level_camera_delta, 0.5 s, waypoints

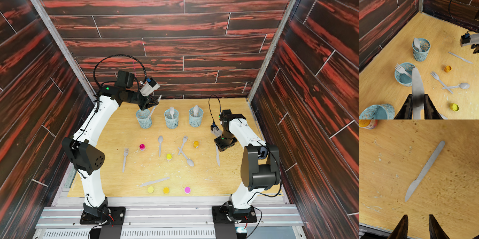R 223 783 415, 0 100 -1, 88 1 48, 28. L -128 580 572, 71 61 36, 48 -4 -88, 15. Camera 881, -1 78 62, 100 1 0

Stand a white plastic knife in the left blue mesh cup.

R500500500500500500501 L433482608506476466496
